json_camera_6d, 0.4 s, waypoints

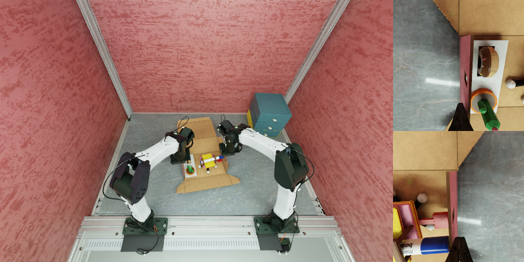R 168 131 903, -6 52 85, 98 -12 14, 0. L -84 167 868, -1 52 85, 99 -14 10, 0. Camera 869, 2 -64 -77
{"right": {"position": [0.168, 0.131, 0.903], "rotation": [-0.177, -0.848, 0.499, 0.982, -0.121, 0.143], "gripper": 0.000}, "left": {"position": [-0.084, 0.167, 0.868], "rotation": [-0.171, -0.843, 0.509, 0.985, -0.139, 0.101], "gripper": 0.000}}

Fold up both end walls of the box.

{"right": {"position": [0.157, 0.132, 0.899], "rotation": [-0.179, -0.849, 0.498, 0.981, -0.114, 0.157], "gripper": 0.000}, "left": {"position": [-0.070, 0.161, 0.871], "rotation": [-0.175, -0.849, 0.499, 0.984, -0.157, 0.079], "gripper": 0.000}}
